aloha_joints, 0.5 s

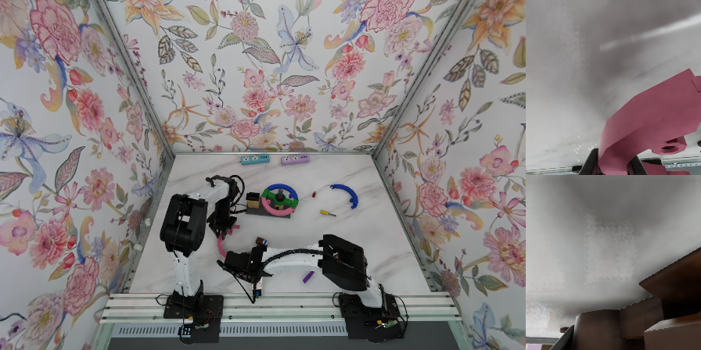R joints 78 122 84 -43 29 -109, 166 96 19, 50 4 -87, -8 100 0, 54. L joints -17 113 77 -79 0 1, 242 232 48, -39 12 -91, -31 -95 1, 18. Camera -128 70 892, 63 -1 -77, -1 -100 0
[-0.293, 1.965, 1.343, -1.386, -0.001, 0.022, 0.20, 1.364, 2.125, 1.473, -0.752, 0.502, -1.899, 0.57]

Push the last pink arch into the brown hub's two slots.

[-0.443, 1.897, 1.270, -1.304, -0.041, 0.138, 0.00, 1.364, 2.125, 1.473, -0.752, 0.502, -1.899, 0.14]
